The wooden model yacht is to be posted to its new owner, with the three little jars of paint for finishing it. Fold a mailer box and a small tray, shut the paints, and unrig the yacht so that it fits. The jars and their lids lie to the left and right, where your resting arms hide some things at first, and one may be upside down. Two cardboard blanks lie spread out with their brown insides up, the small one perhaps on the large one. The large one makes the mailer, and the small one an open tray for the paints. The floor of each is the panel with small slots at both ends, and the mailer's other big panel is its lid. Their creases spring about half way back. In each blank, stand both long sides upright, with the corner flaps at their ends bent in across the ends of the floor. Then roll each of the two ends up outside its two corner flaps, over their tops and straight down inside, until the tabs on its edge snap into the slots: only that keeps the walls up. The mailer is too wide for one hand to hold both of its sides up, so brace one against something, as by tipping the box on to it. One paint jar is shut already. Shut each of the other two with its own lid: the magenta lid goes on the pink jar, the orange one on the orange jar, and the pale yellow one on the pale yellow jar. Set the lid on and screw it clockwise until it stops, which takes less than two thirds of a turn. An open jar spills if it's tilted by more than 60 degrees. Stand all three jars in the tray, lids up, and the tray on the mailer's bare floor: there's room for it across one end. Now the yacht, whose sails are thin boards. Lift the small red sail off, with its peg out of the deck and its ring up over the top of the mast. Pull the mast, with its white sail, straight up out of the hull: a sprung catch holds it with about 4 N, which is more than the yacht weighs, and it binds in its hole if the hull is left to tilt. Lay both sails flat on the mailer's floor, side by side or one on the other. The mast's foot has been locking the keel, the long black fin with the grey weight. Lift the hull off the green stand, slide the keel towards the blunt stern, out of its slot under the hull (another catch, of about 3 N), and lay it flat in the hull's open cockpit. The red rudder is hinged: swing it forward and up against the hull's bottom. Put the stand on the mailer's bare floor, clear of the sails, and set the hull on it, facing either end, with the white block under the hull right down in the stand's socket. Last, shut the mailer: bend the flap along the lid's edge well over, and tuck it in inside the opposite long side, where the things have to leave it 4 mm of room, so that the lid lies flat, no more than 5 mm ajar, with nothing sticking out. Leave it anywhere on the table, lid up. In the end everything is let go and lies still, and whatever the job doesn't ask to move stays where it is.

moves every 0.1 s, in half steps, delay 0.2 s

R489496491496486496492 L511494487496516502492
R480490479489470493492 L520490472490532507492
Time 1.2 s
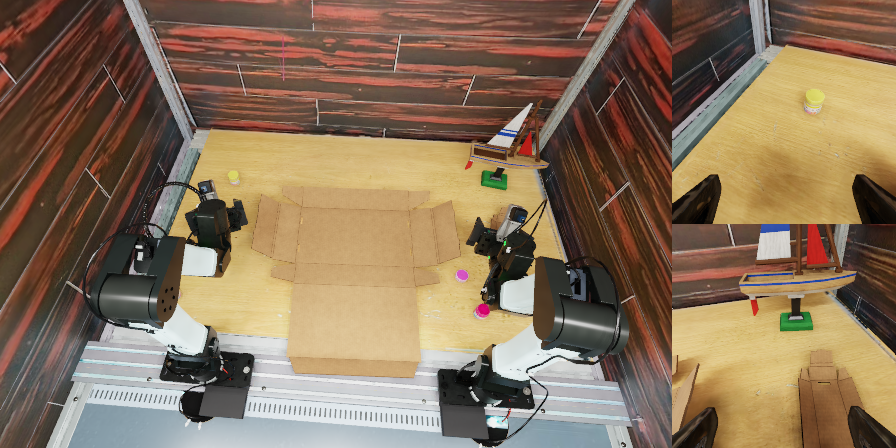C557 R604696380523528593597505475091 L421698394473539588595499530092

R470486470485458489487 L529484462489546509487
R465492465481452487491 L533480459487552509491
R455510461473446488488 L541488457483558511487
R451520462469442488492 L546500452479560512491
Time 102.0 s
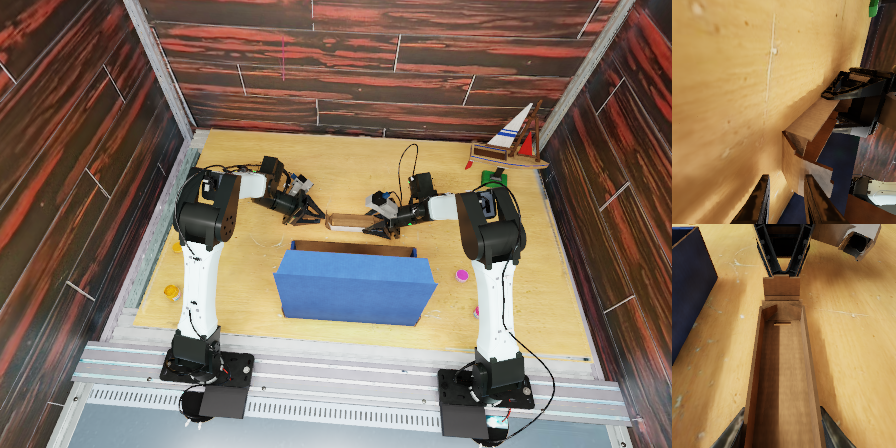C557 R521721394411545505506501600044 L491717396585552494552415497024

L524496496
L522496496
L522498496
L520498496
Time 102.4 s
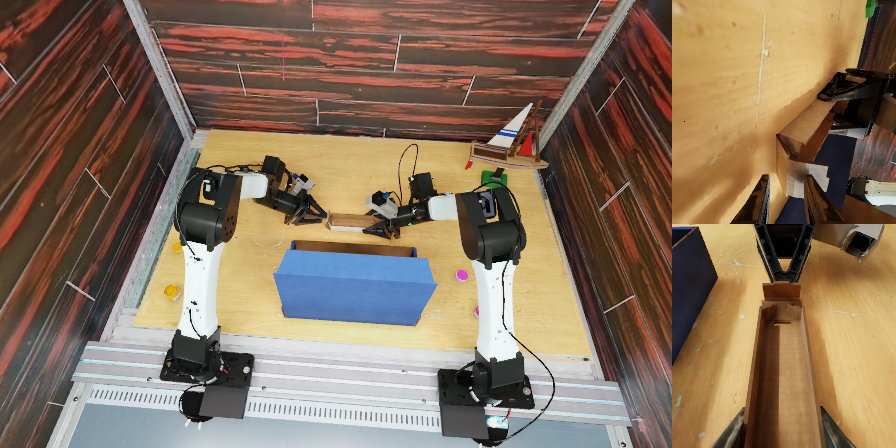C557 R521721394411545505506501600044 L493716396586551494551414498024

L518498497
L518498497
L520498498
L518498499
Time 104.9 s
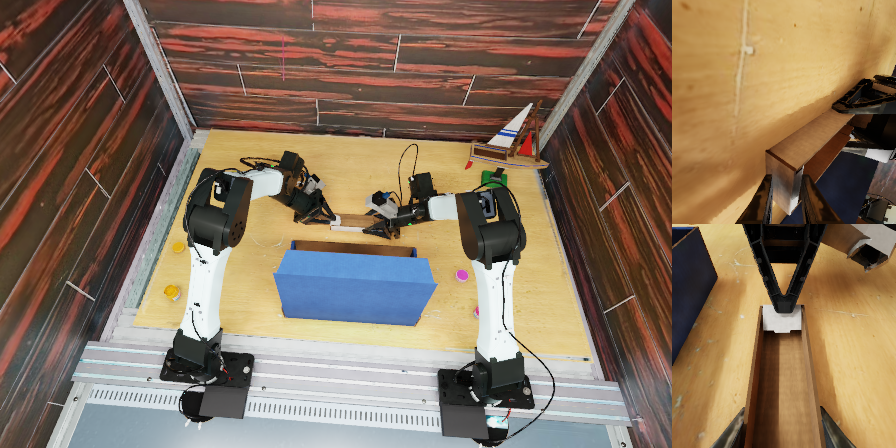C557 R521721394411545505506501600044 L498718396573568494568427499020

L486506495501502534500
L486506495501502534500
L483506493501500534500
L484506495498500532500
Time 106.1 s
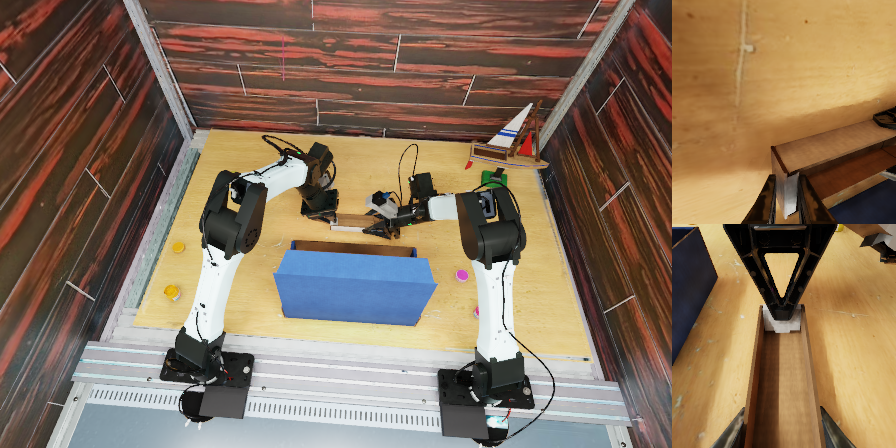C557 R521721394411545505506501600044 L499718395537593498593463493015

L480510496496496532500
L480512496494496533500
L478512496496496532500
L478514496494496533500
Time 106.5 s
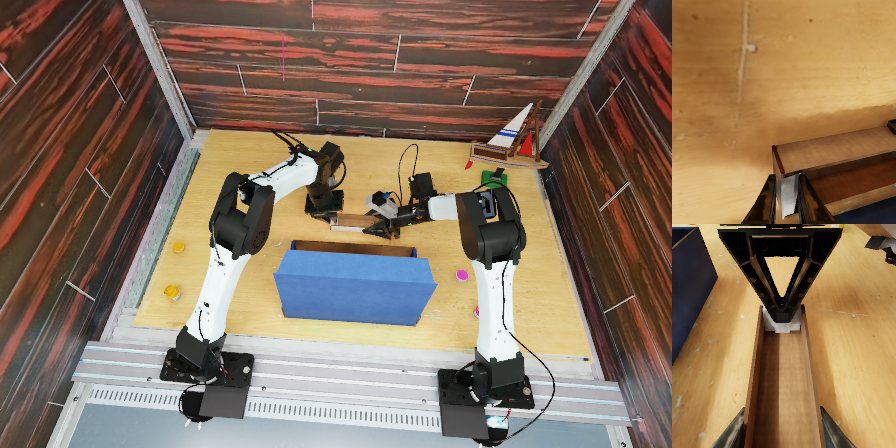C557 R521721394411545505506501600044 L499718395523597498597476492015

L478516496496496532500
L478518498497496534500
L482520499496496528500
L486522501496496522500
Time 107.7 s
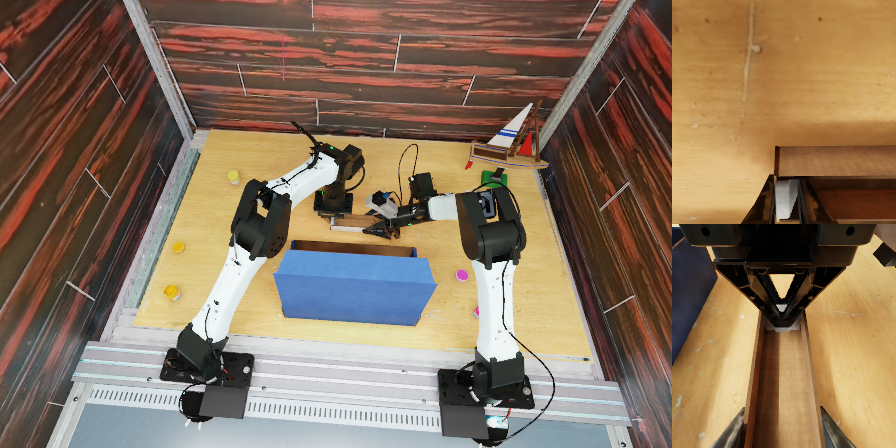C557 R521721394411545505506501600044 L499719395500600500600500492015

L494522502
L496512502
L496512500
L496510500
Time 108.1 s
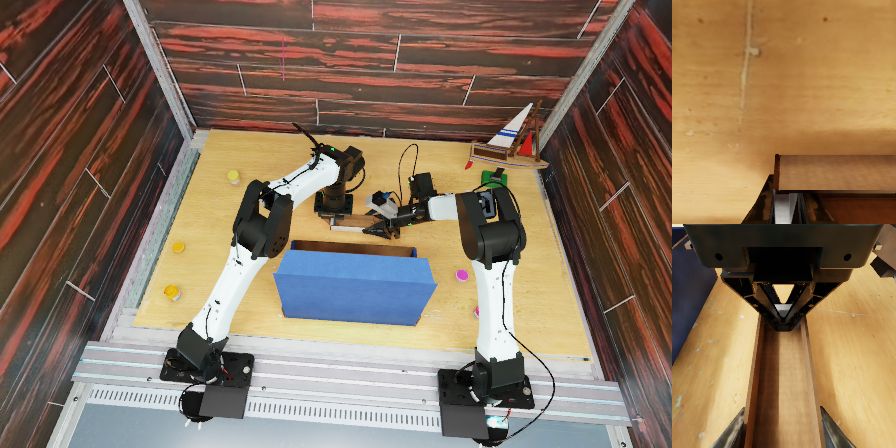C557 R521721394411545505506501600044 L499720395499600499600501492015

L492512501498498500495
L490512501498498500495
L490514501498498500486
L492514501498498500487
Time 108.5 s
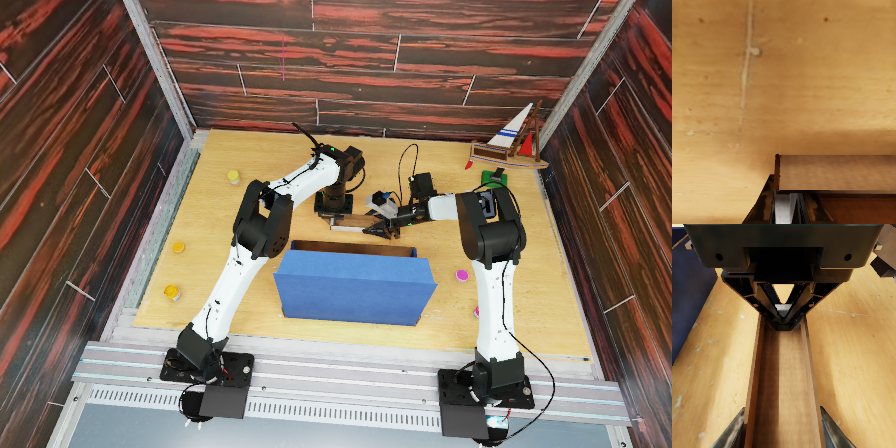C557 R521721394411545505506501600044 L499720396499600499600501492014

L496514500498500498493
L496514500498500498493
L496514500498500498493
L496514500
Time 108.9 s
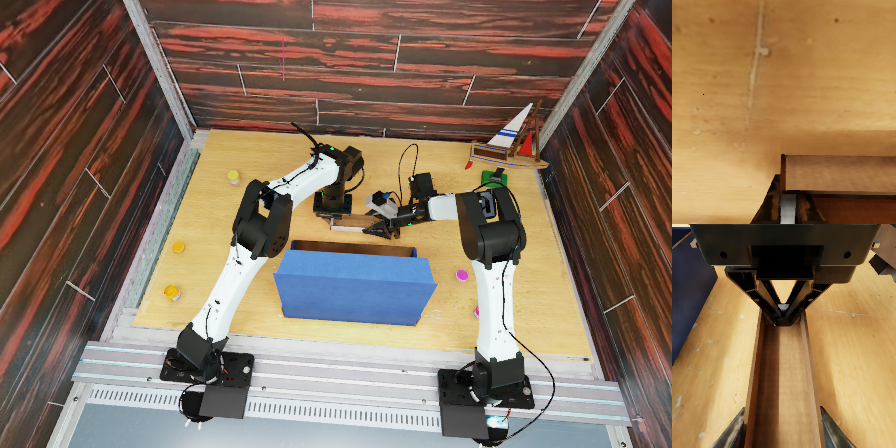C557 R521721394411545505506501600044 L498720396498600499600502493008

L496514500
L496514500
L496514500
L496514500
L496514500
L496514500
L496514500
L496514500498500498519
L496514500498500498519
L496514500498500498515
L492514497
L490514497
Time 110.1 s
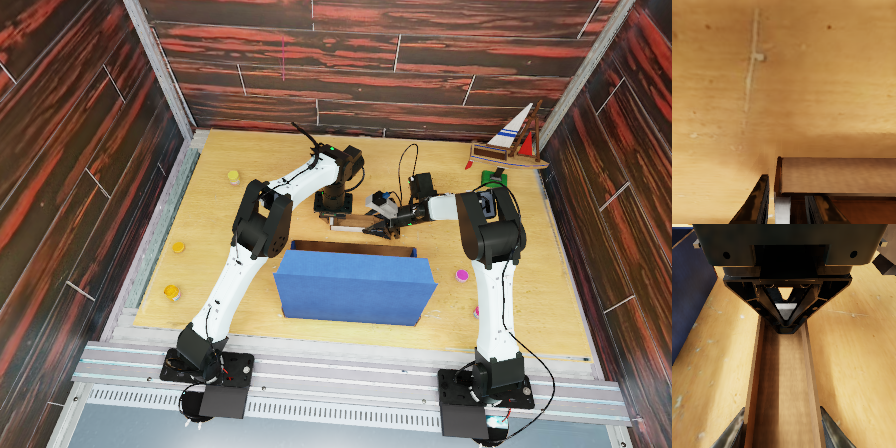C557 R521721394411545505506501600044 L499720396499600500600501493025

L490512497
L490498497
L492484497
L492470497498500502500
L492456497
L488432497
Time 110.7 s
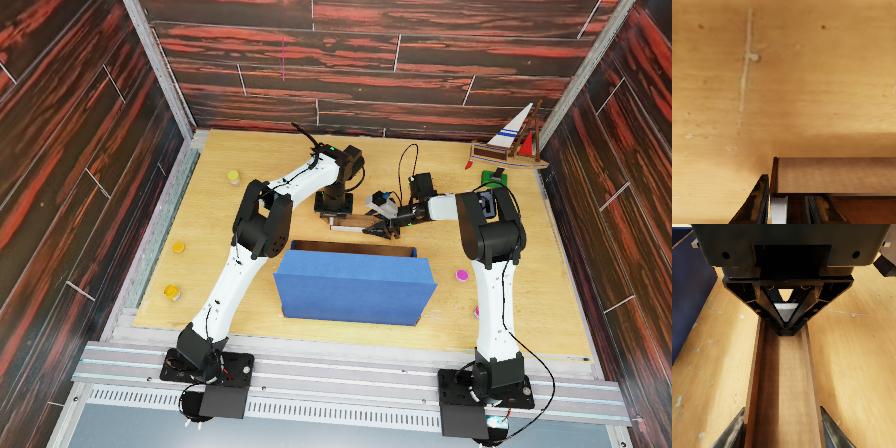C557 R521721394411545505506501600044 L499720396500600499600500493025

L486410499502500502500
L484422495
L481444493
L479460490
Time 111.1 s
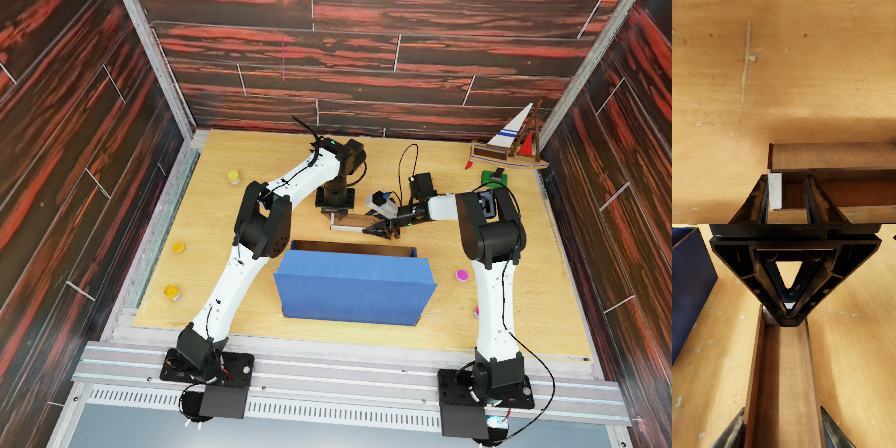C557 R521721394411545505506501600044 L500715397501600500600499493025

L479464492
L479464494
L480464496
L484466497
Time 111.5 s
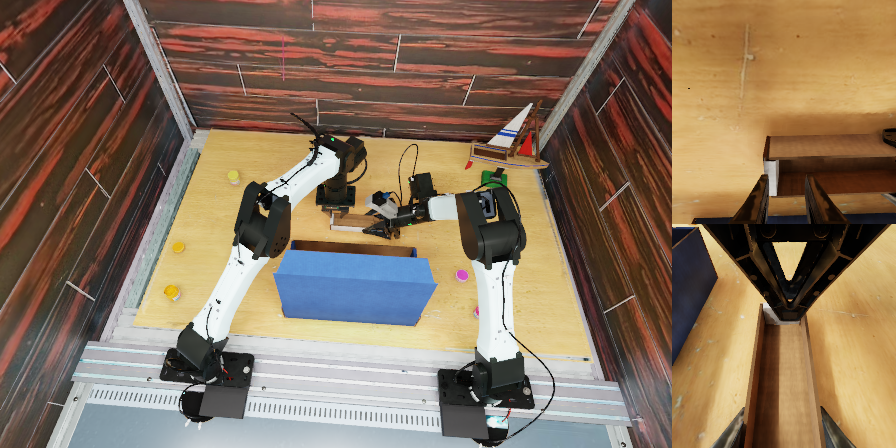C557 R521721394411545505506501600044 L501713396502600499600498493025

L486466501
L490470505506500502500
L492476507506500500500
L496486506
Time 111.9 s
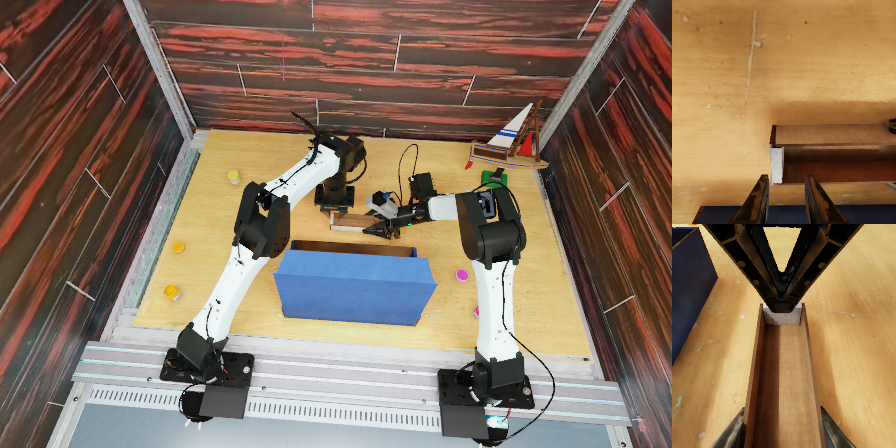C557 R521721394411545505506501600044 L500711395500600498600500493025

L498498504
L498508500
L498510500
L500510500
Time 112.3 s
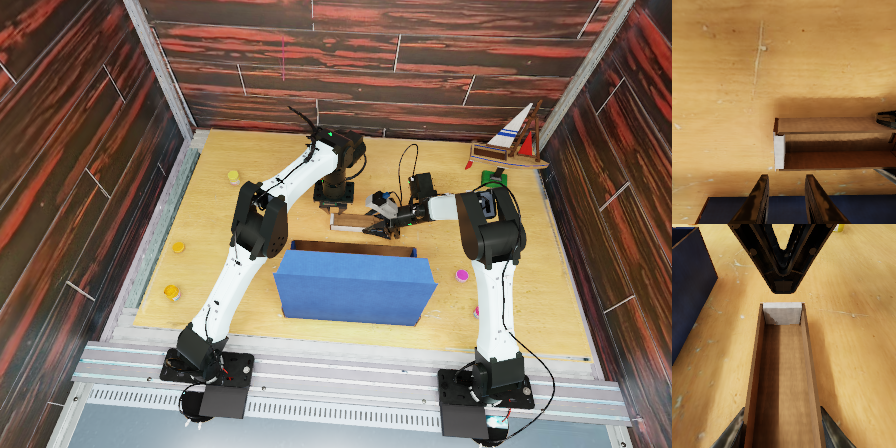C557 R521721394411545505506501600044 L499708396501600500600499492025

L500506500
L500504500
L500506500
L500506500
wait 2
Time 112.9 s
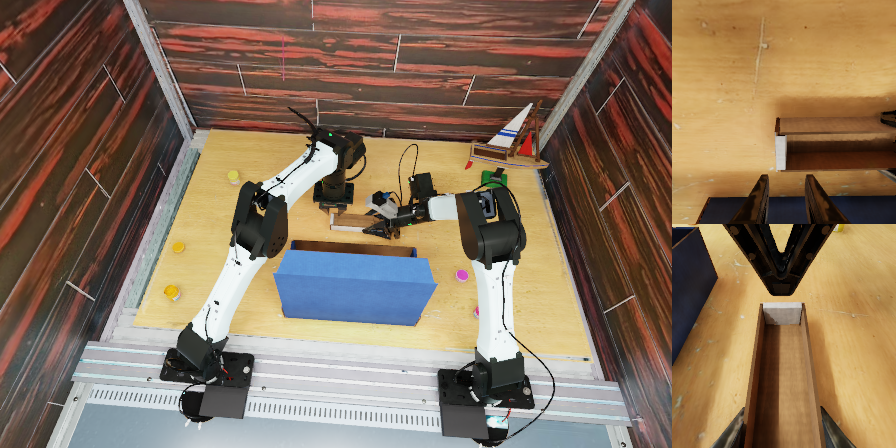C557 R521721394411545505506501600044 L499708395500600500600500492025

hold
R502498498500500500527 L502498500497500486500
R502498498500500500527 L506496500496500472500
R502498498500500500515 L510488499495500458495
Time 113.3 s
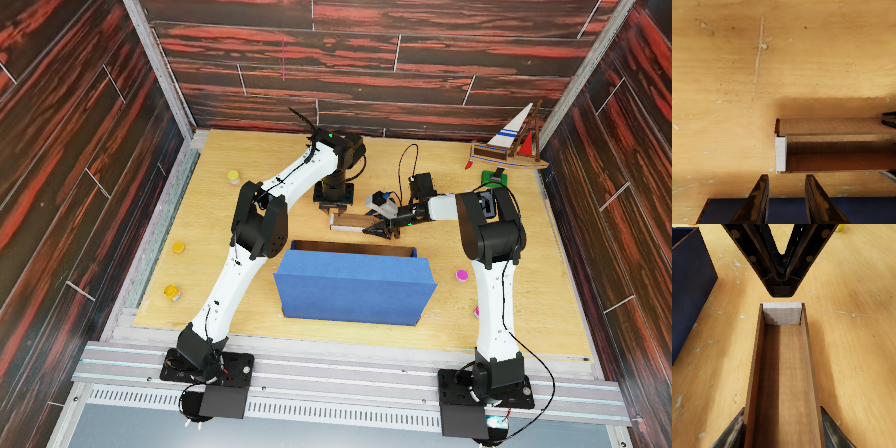C557 R521721394411545505506501600050 L499709395500600500600500492025

L521476508498498448495
L537472513502500444490
L547476512504502444493
R502484498 L555484508502504448491
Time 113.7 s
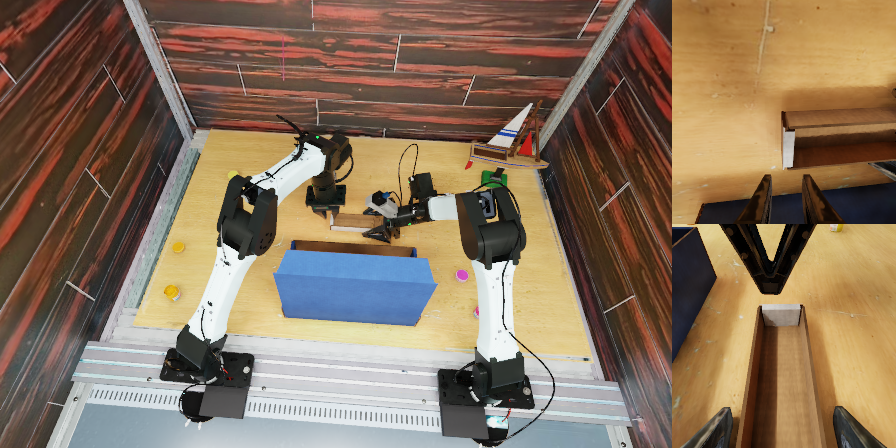C557 R521721394411545506507501600070 L497710394514599495599485495020

R502468498 L555488508502504450494
R502454498 L555486510502502452488
R502440498 L551484508502502452492
R502442500 L541478511503502462500
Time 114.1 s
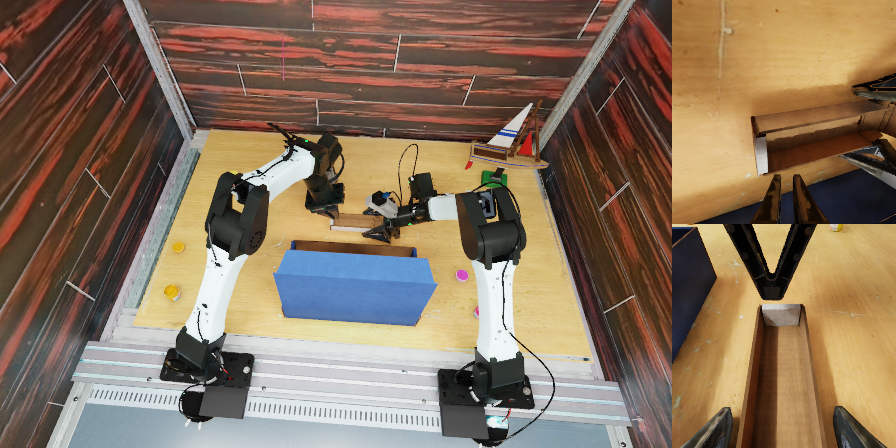C557 R521721394411545506507501600070 L501711393535594494594465496004

R500444504 L533474511504500472500
R501414508504502500500 L525472512505500482500
R505386510502506494500 L517476509503500486500
R509388515499514484500 L512480505501500490500
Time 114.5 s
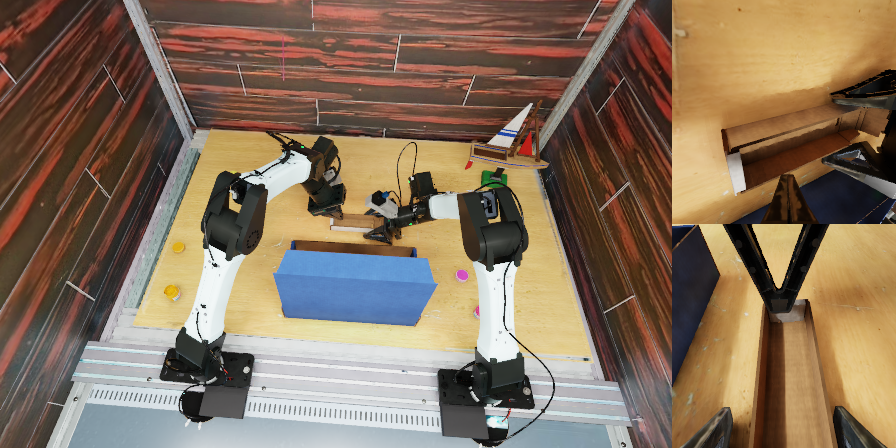C557 R522720392413549504508506600070 L505711394547588494588453495000

R512406521496520478500 L512482503501500490500
R515438517490524473500 L508484503501500492500
R521464512484526469500 L506486504
R523470512483528467500 L502506504
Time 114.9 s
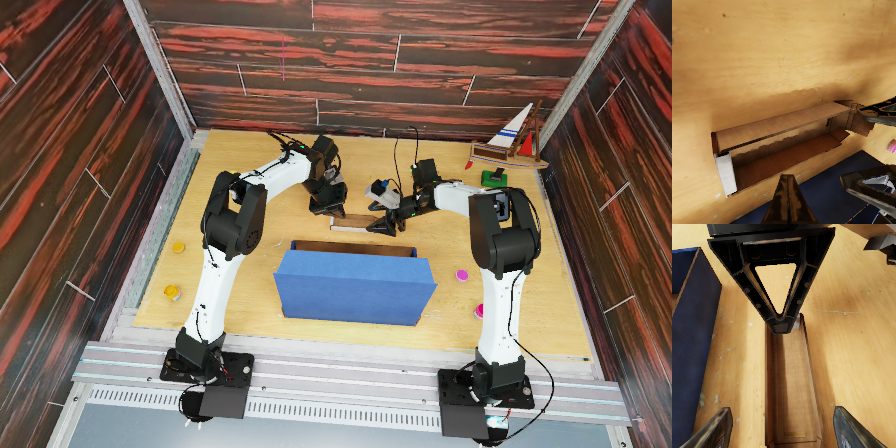C557 R524710392419559507515509598070 L507710394550587494586450494000

R523464516485530467500 L500526502
R521458518487530467495 L500542500
R522454520490530469495 L498554498
R522456520490530469495 L498558500
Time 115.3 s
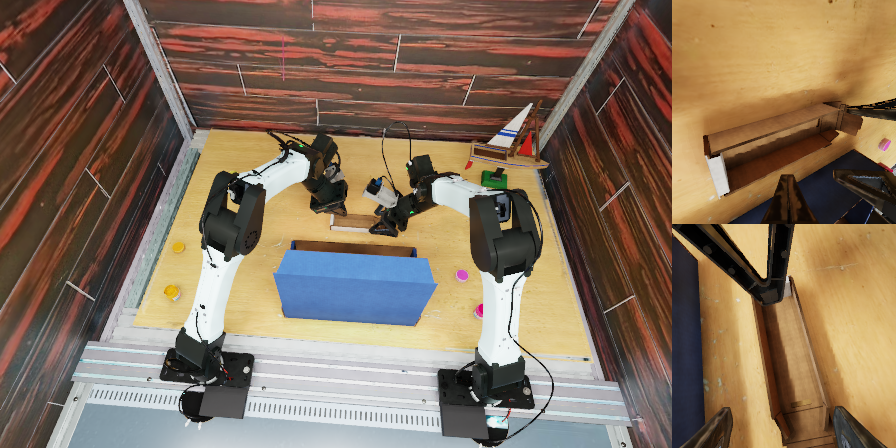C557 R528713390434575506529518594069 L507709395552585495585447494000

R523460518490530469500 L500562500
R523464518487530467500 L500554500
R523470516485532467500 L498548498496500504500
R525482512483532465500 L498550498494500504500
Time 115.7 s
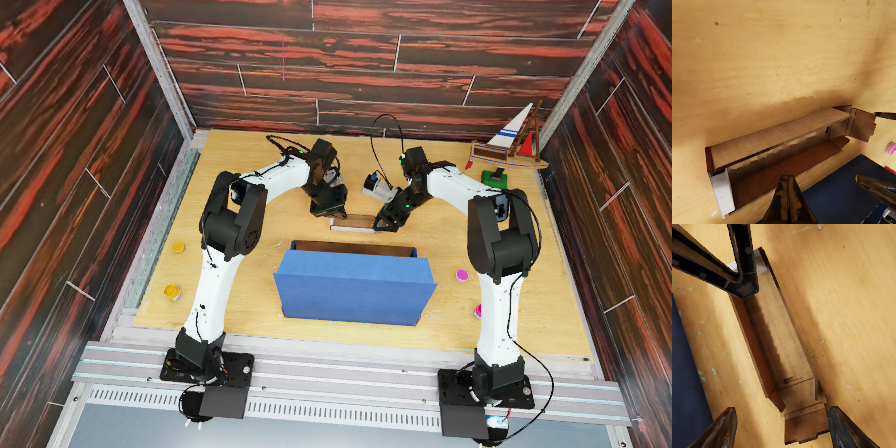C557 R531711391452587506545518587064 L507713395553585497584447493000

R527498506479532465500 L496558494492500505500
R528502502477532464500 L495566492492500507500
R528500502477532466500 L493572490490500507500
R520494502476570478500 L493566492490498507500
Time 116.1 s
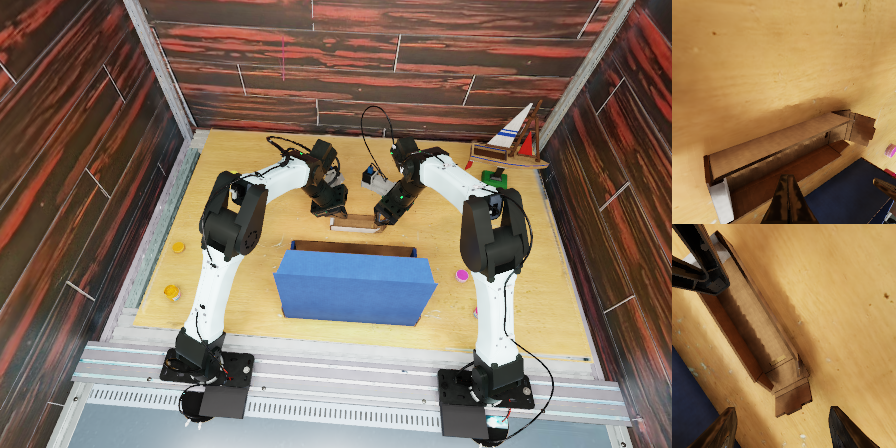C557 R534709392470595504559515579064 L508713396554584498584446492000

R514490501475608490500 L495558492492500507500
R506488502474638498500 L491558491491498509500
R499488510476654502500 L487564487489500511500
R495486514478660506500 L483572481487498513500
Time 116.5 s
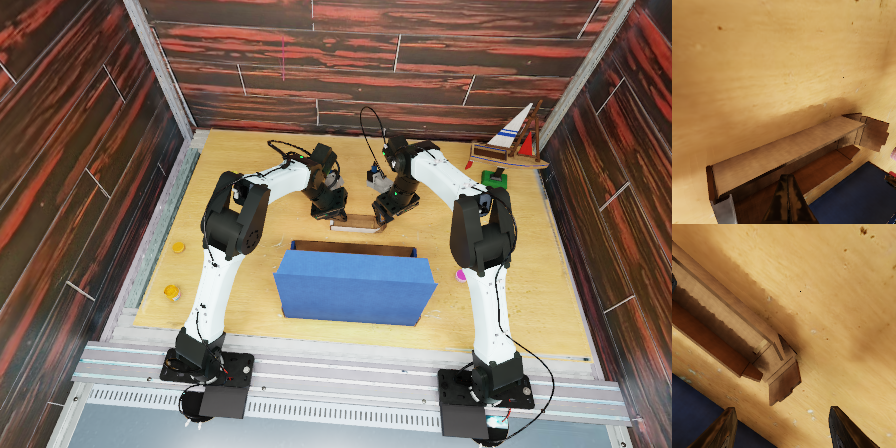C557 R538710391485599498583514554064 L508716395554584498584446493000

R491486519480664506500 L480576479485498515500
R491488519480666506500 L478576478485498517500
R491488519480668506500 L476576480485498517500
R489486519481668508500 L479568482487498515500
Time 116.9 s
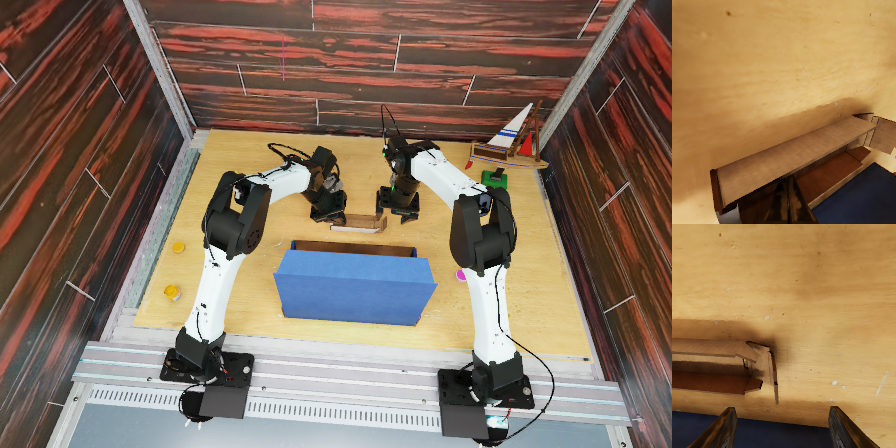C557 R538710390486599497597514481064 L507719394553585496585447494000

R489486519481668508500 L481562481487500515500
R489488519481668508500 L481558483489500515500
R489486519481668508500 L481558483489500515500
R485494519487624507500 L481558483489498515500
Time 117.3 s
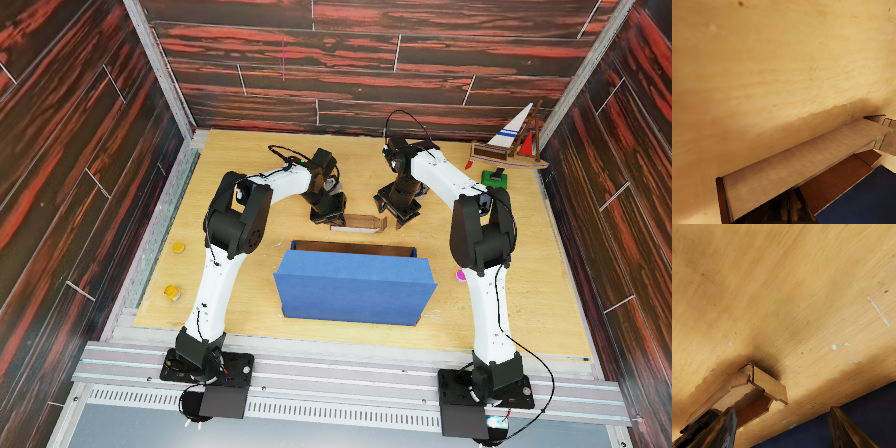C557 R537710390486599497554506416064 L507720394552585495585448495000

R481498519495578508500 L481558483489498515500
R477504520501542508500 L483556483489500513500
R475508520503522508500 L483556483489500513500
R475510518505512508500 L483556483489500513500
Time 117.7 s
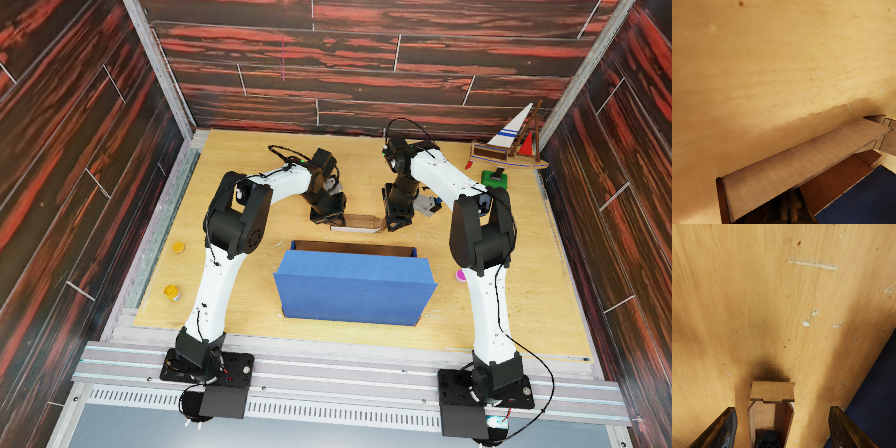C557 R537710391486599498501498400064 L507720394552585495585448495000

R477512518505508508500 L483556483489500513500
R481506519505506508500 L483556483489500515500
R485502517505504508500 L483554483491500515500
R487500515505504508500 L483556483491500515500
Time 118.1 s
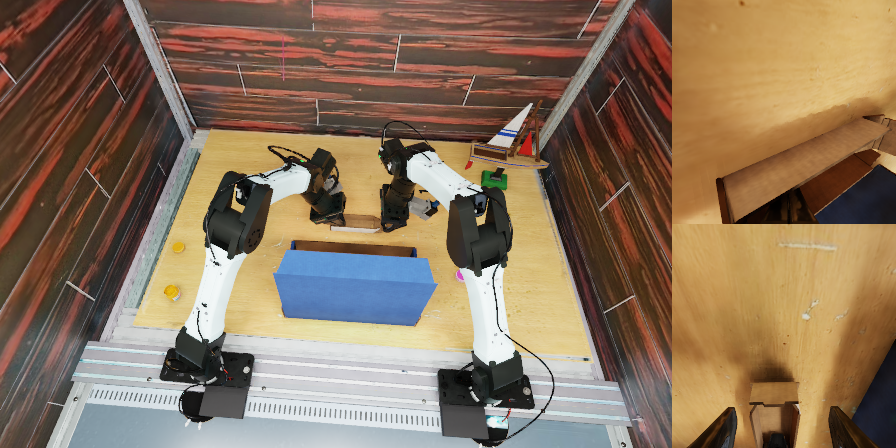C557 R535712391485599498495498400064 L507720394553585495585447495000

R489496517505502508500 L483556483491500515500
R489496515505502508500 L483556483491500515500
R489494515505502508500 L483556483491500515500
R491494515504502506500 L483556483491500515500
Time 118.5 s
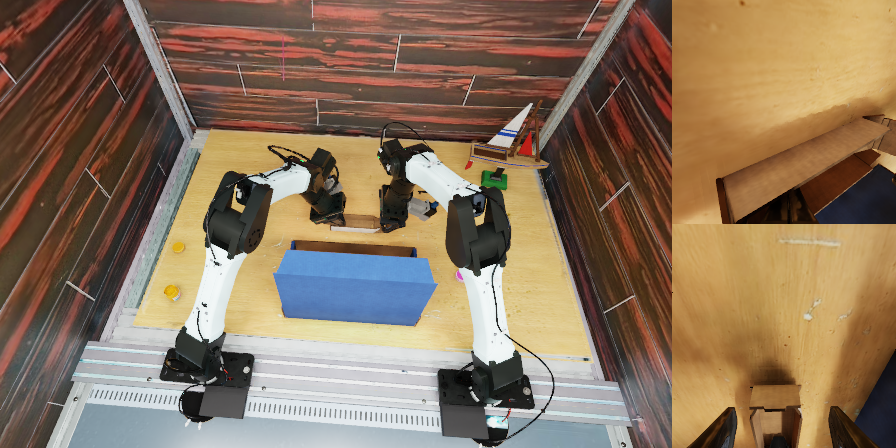C557 R535713391485599498495497400064 L507720394553585495585447495000

R493496513504502504500 L483556483491500515500
R497496510 L483556483491500515500
R499494508 L483556483491500515500
R498496506 L483556483491500515500
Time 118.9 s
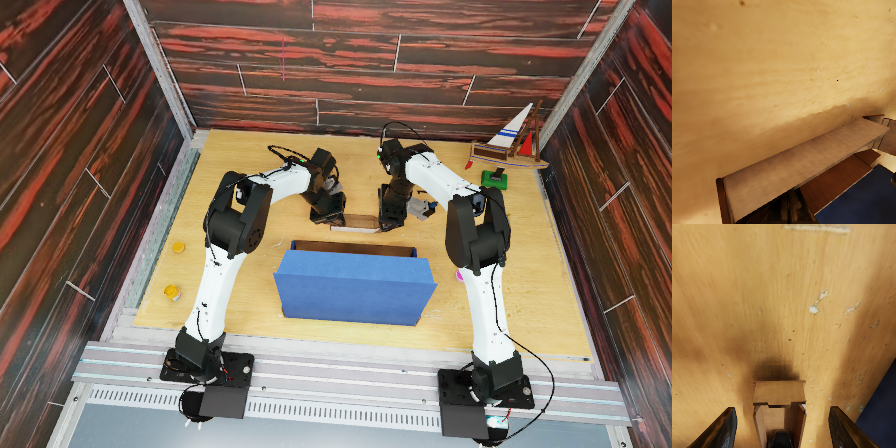C557 R534713392483599499494498400064 L507720394553585495585447495000

R500496502 L483556483491500515500
L483556483491500515500
L483556483491500515500
L483556483491500515500
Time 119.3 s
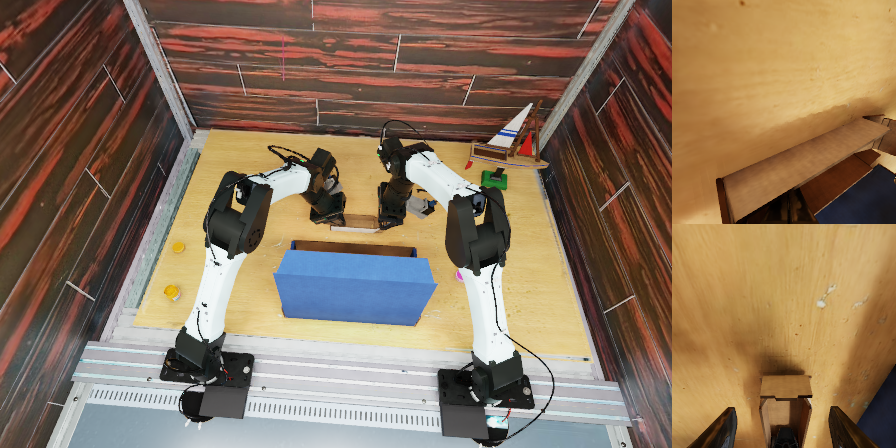C557 R533712393482598501494500400064 L507720394553585495585447495000

R492490497498500506500 L483556483491500515500
R480480498499500512500 L483556483491500515500
R478482498501500510477 L483556483491500515500
R480484500501500508477 L483556483491500515500
R484488499500500504467 L483556483491500515500
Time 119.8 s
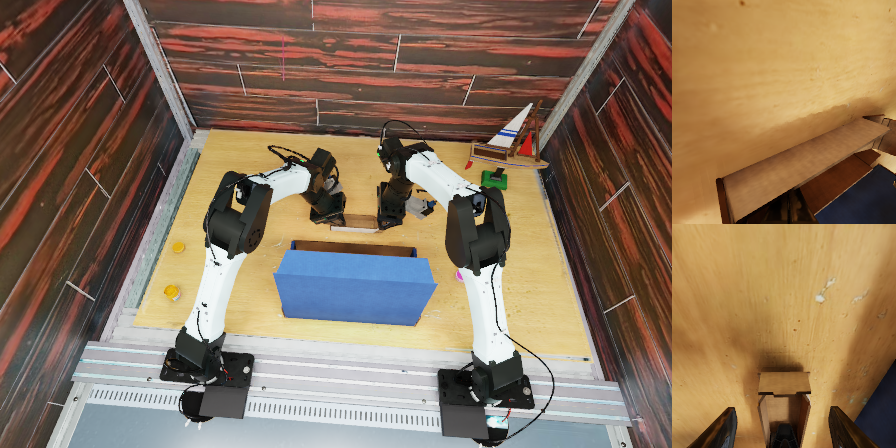C557 R532712393480598500494499400059 L507720394553585495585447495000

R484490499502500504479 L483556483491500515500
R486506499500500502489 L483556483491500515500
R490524497 L483556483491500515500
R494524496 L483556483491500515500
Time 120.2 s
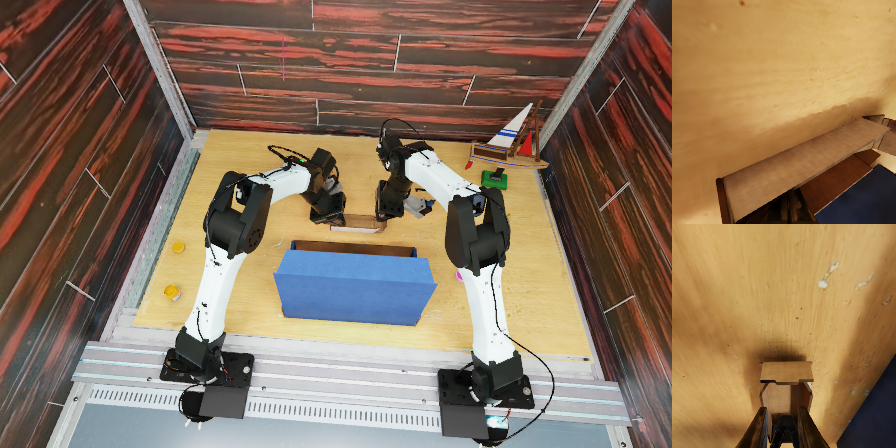C557 R530711394478598501493500400021 L507720394553585495585447495000

R496522494 L483556483491500515500
R497514492 L483556483491500515500
R497510492 L483556483491500515500
R505512492 L483556483491500515500
